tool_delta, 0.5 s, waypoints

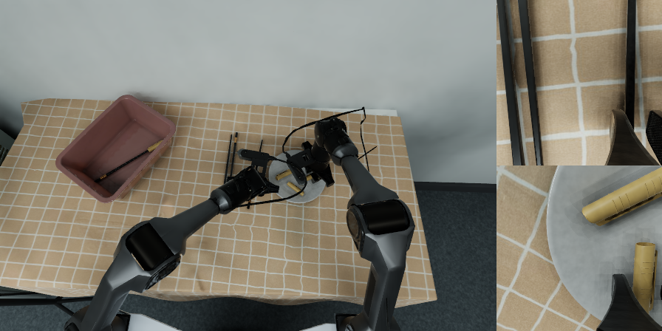R 192 848 347, 0 100 -8, -41 8 91, 31. L 17 857 320, 6 94 33, 98 1 -20, 21. Camera 874, 0 91 41, 100 0 0

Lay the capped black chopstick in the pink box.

R502501508499500501490 L499498508500500499492
